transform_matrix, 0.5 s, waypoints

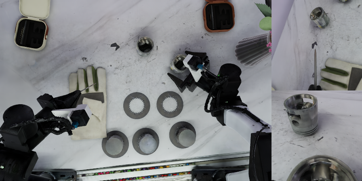R 404 -158 38, 57 71 -42, 77 -64 -2, 93. L 296 164 193, 62 -56 -55, -78 -33 -53, 2. Camera 274 12 865, 5 -2 -100, -1 -100 2
right matrix: 0.285 0.771 0.569 0.404 0.312 -0.636 0.705 -0.158 0.906 -0.023 -0.422 0.038; gripper: 0.093
left matrix: -0.117 -0.777 0.619 0.296 -0.756 -0.335 -0.563 0.164 0.644 -0.533 -0.548 0.193; gripper: 0.002

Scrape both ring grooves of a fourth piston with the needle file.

right matrix: 0.248 0.826 0.507 0.403 0.322 -0.563 0.761 -0.156 0.914 -0.026 -0.405 0.042; gripper: 0.094
left matrix: -0.117 -0.777 0.618 0.296 -0.756 -0.334 -0.563 0.164 0.644 -0.533 -0.549 0.193; gripper: 0.000
